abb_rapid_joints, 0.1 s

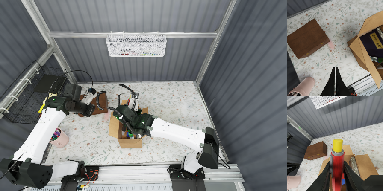R joints 66 88 80 -30 48 49, 283 21 289, 89 17 -42, 4 -95 -30, 29. L joints -10 73 78 -65 9 14, 294 237 239, 44 -22 -87, -43 -90 1, 0. Camera -128 -49 877, 64 -1 -77, -2 -100 0
T_ROB_R: MoveAbsJ [66.2,88.3,79.7,-29.6,48.4,49.5], vmax, fine, tool0;
T_ROB_R: g_MoveTo 28.6;
T_ROB_L: MoveAbsJ [-10.5,73.1,77.5,-65.4,8.6,14.5], vmax, fine, tool0;
T_ROB_L: g_MoveTo 0.0;

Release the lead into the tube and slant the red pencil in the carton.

T_ROB_R: MoveAbsJ [65.8,93.7,82.5,-38.5,50.3,59.9], vmax, fine, tool0;
T_ROB_R: g_MoveTo 0.0;
T_ROB_L: MoveAbsJ [-9.9,74.0,77.4,-64.1,7.5,13.5], vmax, fine, tool0;
